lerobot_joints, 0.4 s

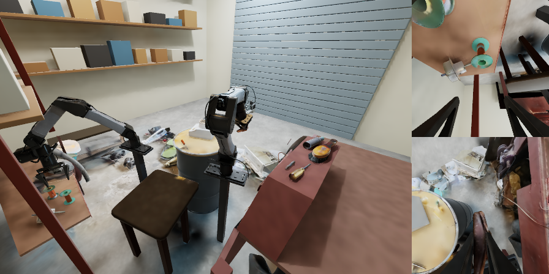R joints 1 56 53 -60 10 19, 230 -320 176, 44 -15 -88, -35 -94 -1, 22. L joints 142 136 95 -56 -29 75, -368 481 -31, -21 -46 -86, 90 -43 2, 80. Camera -638 -481 592, 79 36 -49, 42 -91 0
{"right_j1.pos": 1.0, "right_j2.pos": 56.2, "right_j3.pos": 53.3, "right_j4.pos": -60.0, "right_j5.pos": 10.1, "right_j6.pos": 19.4, "right_grip.pos": 24, "left_j1.pos": 141.7, "left_j2.pos": 136.2, "left_j3.pos": 94.6, "left_j4.pos": -56.2, "left_j5.pos": -28.6, "left_j6.pos": 75.2, "left_grip.pos": 87}

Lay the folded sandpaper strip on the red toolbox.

{"right_j1.pos": -24.1, "right_j2.pos": 57.4, "right_j3.pos": 56.6, "right_j4.pos": -61.7, "right_j5.pos": -3.4, "right_j6.pos": -7.2, "right_grip.pos": 0, "left_j1.pos": 141.7, "left_j2.pos": 136.2, "left_j3.pos": 94.6, "left_j4.pos": -56.2, "left_j5.pos": -28.6, "left_j6.pos": 75.2, "left_grip.pos": 88}
